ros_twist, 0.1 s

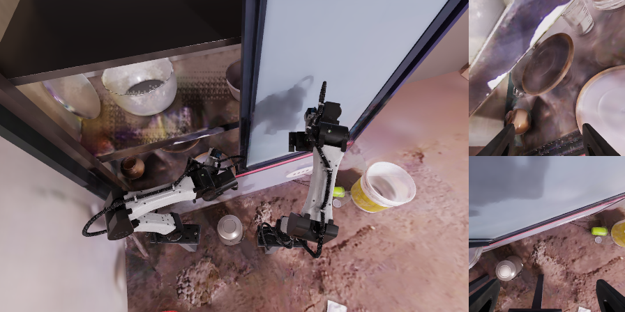R 272 -275 760, 49 -2 -87, -1 -100 1, 94. L 231 131 674, 85 40 -35, 5 -72 -69, 64. Camera -173 -33 1393, 52 2 -85, 3 -100 0

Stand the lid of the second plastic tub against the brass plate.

right_twist: {linear: {x: 0.000, y: 0.000, z: 0.000}, angular: {x: 0.00, y: 0.00, z: 0.00}}
right_gripper: {position: 0.094}
left_twist: {linear: {x: -0.044, y: -0.076, z: -0.108}, angular: {x: 0.37, y: 0.13, z: -0.24}}
left_gripper: {position: 0.063}
